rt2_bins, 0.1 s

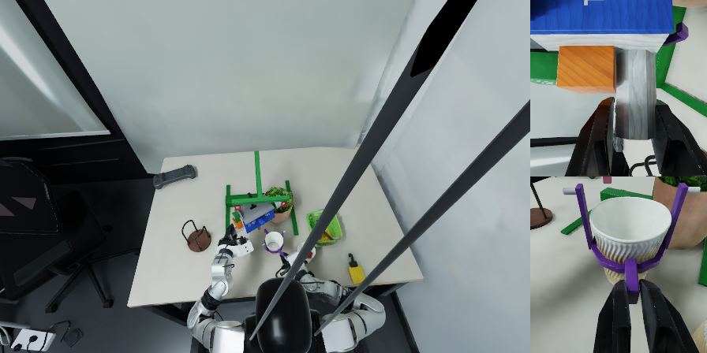R 274 -38 104, 82 46 -34, 49 -87 1, 9. L 355 143 197, 95 -15 -27, -30 -19 -94, 24. Camera -59 41 1023, 62 -3 -78, -6 -100 -1

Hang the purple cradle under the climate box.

0 133 135 129 129 127 129 255 128 128 128 128 128 128 255
